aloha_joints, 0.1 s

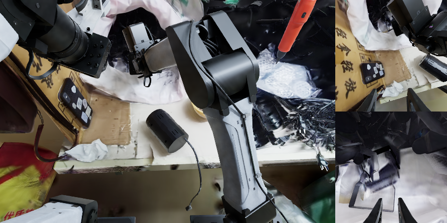R joints 29 125 83 1 18 16, 526 57 62, 77 7 -63, 8 -100 -1, 24. L joints -10 63 77 -68 -5 12, 266 137 276, 59 -1 -81, -29 -94 -20, 46. Camera -83 -4 552, 62 -2 -78, -2 -100 1
[-0.180, 1.107, 1.349, -1.190, -0.092, 0.212, 0.49, 0.500, 2.179, 1.443, 0.016, 0.311, 0.271, 0.26]

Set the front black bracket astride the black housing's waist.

[-0.180, 1.107, 1.349, -1.190, -0.092, 0.212, 0.48, 0.492, 2.212, 1.488, 0.014, 0.325, 0.298, 0.26]
